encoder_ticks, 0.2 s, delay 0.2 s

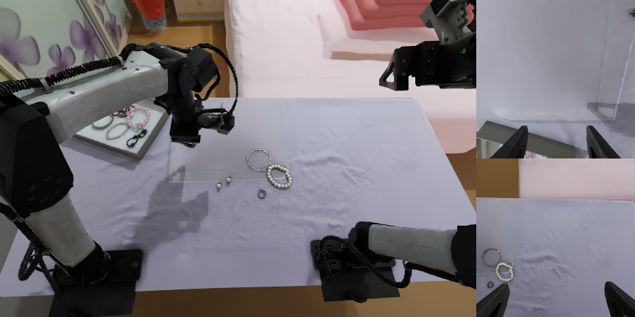R joints -12 77 99 -83 -5 -11, 281 -356 309, 50 -2 -87, 0 -100 2, 94. L joints -37 111 92 -67 -2 58, 309 88 94, 7 -1 -100, -99 8 -7, 57. Camera -32 -6 617, 45 -5 -89, -5 -100 3
1907,2925,3176,1107,1988,1922,94,1631,3316,3092,1285,2029,2711,57

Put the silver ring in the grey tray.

1907,2925,3176,1107,1988,1922,94,1420,3399,3201,1207,2044,2579,48
